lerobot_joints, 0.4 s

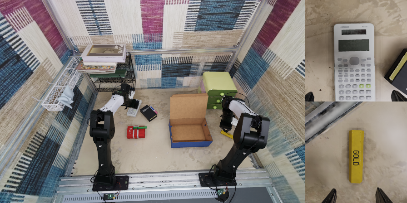R joints -16 105 77 -66 17 109, 287 -446 73, -18 -27 -95, -82 57 -1, 51. L joints -9 123 101 -41 3 7, 512 212 82, 41 -13 -90, -29 -96 0, 93. Camera -109 46 883, 63 0 -78, -3 -100 -3
{"right_j1.pos": -16.4, "right_j2.pos": 105.3, "right_j3.pos": 76.6, "right_j4.pos": -65.7, "right_j5.pos": 17.5, "right_j6.pos": 109.0, "right_grip.pos": 55, "left_j1.pos": -9.1, "left_j2.pos": 123.1, "left_j3.pos": 100.9, "left_j4.pos": -41.3, "left_j5.pos": 3.1, "left_j6.pos": 7.2, "left_grip.pos": 100}

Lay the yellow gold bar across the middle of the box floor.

{"right_j1.pos": -16.4, "right_j2.pos": 106.8, "right_j3.pos": 77.7, "right_j4.pos": -67.7, "right_j5.pos": 20.2, "right_j6.pos": 109.0, "right_grip.pos": 55, "left_j1.pos": -9.1, "left_j2.pos": 123.8, "left_j3.pos": 100.4, "left_j4.pos": -42.2, "left_j5.pos": 2.7, "left_j6.pos": 6.8, "left_grip.pos": 100}
